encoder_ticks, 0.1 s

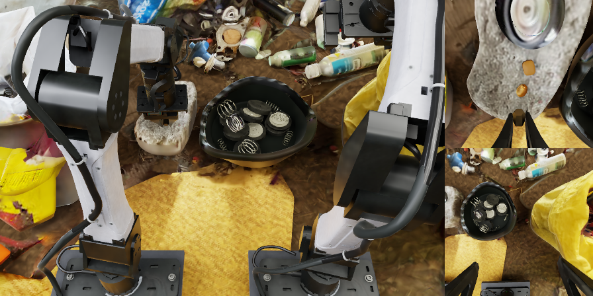R joints -13 77 98 -84 -5 -12, 272 -218 362, 47 -1 -88, 1 -100 1, 92. L joints -10 101 65 -45 -3 -14, 339 121 99, 17 3 -98, 8 -100 -1, 13. Camera -250 -2 754, 62 0 -79, 0 -100 1
1900,2926,3167,1087,1988,1906,92,1934,3200,2788,1538,2016,1884,13

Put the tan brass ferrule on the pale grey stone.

1900,2926,3167,1087,1988,1906,92,1946,3197,2774,1559,2025,1894,7
